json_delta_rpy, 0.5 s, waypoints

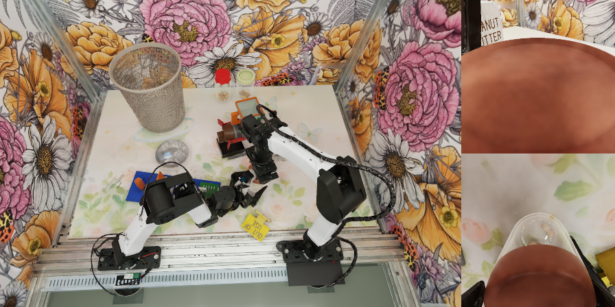R 255 -140 115, 2 0 -100, -95 -30 -2, 91. L 247 -133 49, 63 -76 -18, -77 -64 0, 84. Camera -155 -19 937, 51 -2 -86, -4 -100 0

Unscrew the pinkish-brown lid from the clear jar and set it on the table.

{"right": {"position": {"x": -2.4, "y": -0.4, "z": 0.1}, "rotation": {"roll": 0.3, "pitch": 0.6, "yaw": -6.0}, "grip": 0.84}, "left": {"position": {"x": 0.7, "y": -1.0, "z": 3.5}, "rotation": {"roll": -0.7, "pitch": -0.4, "yaw": -0.2}, "grip": 0.84}}
